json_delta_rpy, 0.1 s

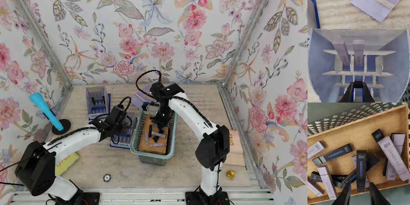R 307 -98 186, 5 11 -99, 89 -45 0, 28. L 344 120 110, 59 -7 -81, -14 -99 -1, 13. Camera -123 -61 884, 63 0 -78, 0 -100 -1

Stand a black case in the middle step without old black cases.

{"right": {"position": {"x": -0.5, "y": -0.7, "z": -1.2}, "rotation": {"roll": -0.3, "pitch": 0.0, "yaw": 0.0}, "grip": 0.30}, "left": {"position": {"x": 0.2, "y": -0.2, "z": -0.3}, "grip": 0.08}}
